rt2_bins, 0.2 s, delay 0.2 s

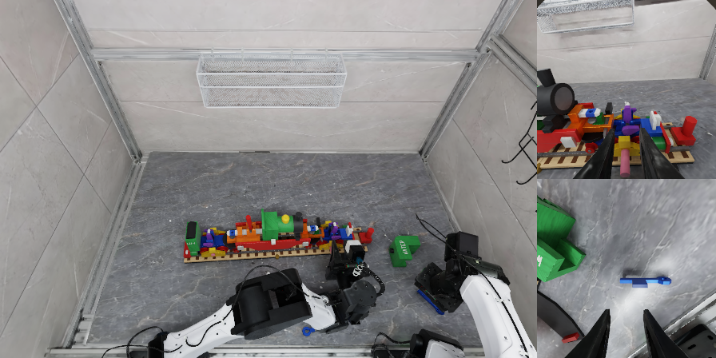R 163 -366 79, 20 -9 -98, -77 -63 -10, 39. L 285 -144 109, 100 6 0, 6 -100 -7, 30. Camera -120 65 888, 64 -1 -77, 0 -100 1

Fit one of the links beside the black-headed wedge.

0 125 126 127 126 128 128 146 128 128 128 128 128 128 172
